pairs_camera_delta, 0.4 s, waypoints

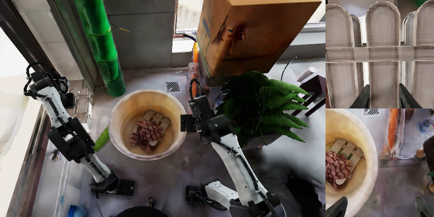R 138 56 797, -3 -2 100, 100 -1 3, 94. L -450 -17 904, -4 20 98, 99 -9 6, 38. Camera 961, 1 -54 -84

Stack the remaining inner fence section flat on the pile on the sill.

R: position x=+0 y=+0 z=+0 rotation rx=+0.0 ry=-0.1 rz=+0.1 grip=+1 | L: position x=+2 y=+14 z=+16 rotation rx=-0.2 ry=+0.2 rz=-0.1 grip=-13
